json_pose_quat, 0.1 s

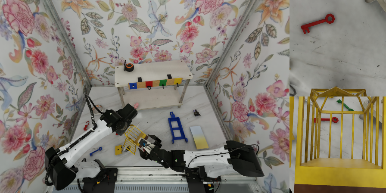R 148 38 134, 66 60 -46, 75 -60 30, 91. L 232 164 184, 39 5 -92, 75 -60 29, 16. Camera -110 31 878, 64 1 -77, 0 -100 -1
{"right": {"position": [0.148, 0.038, 0.134], "rotation": [0.102, -0.734, -0.437, -0.509], "gripper": 0.091}, "left": {"position": [0.232, 0.164, 0.184], "rotation": [0.069, 0.874, 0.443, 0.189], "gripper": 0.016}}

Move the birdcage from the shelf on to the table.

{"right": {"position": [0.154, 0.048, 0.136], "rotation": [0.113, -0.729, -0.435, -0.516], "gripper": 0.093}, "left": {"position": [0.231, 0.164, 0.183], "rotation": [0.068, 0.874, 0.442, 0.188], "gripper": 0.000}}
